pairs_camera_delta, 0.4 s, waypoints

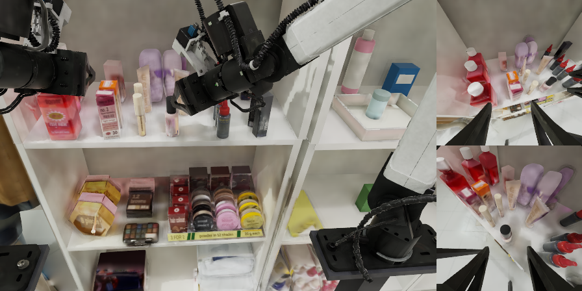R -64 -100 631, -63 12 77, 67 -42 61, 61. L -256 -127 542, 9 -17 98, 99 13 -7, 61. Camera 420, 5 -79 -61

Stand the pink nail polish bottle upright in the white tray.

R: position x=-2 y=-1 z=-1 rotation rx=+0.2 ry=-0.3 rz=+0.1 grip=-1 | L: position x=-2 y=-8 z=-16 rotation rx=+1.5 ry=+1.3 rz=-0.3 grip=+1
